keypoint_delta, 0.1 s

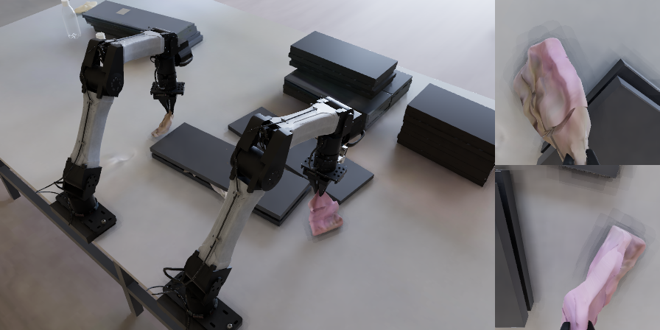R 190 828 804, -4 100 -4, 82 1 -58, 10. L -254 828 1171, -3 100 -5, 100 3 0, 9. Camera 937, 0 67 74, 100 0 0

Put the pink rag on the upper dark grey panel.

R461467520518500502500499513 L506466468495500506513501515
